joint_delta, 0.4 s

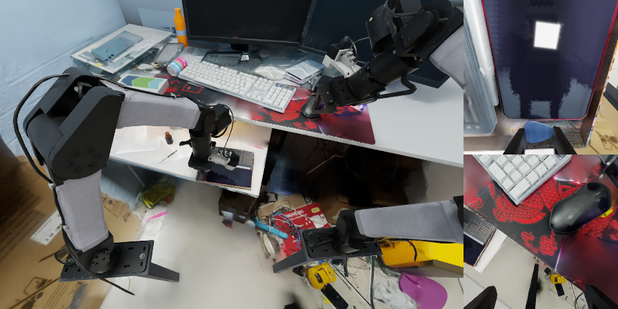R joints 1 74 83 -73 -6 -13, 286 -280 262, 42 14 -90, 28 -96 -1, 86. L joints -44 114 77 -53 -1 59, 260 68 24, 1 2 -100, -97 23 0, 27. Camera -89 14 578, 59 -7 -81, -7 -100 3

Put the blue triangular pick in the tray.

R500500500500500500501 L506493496501499507473
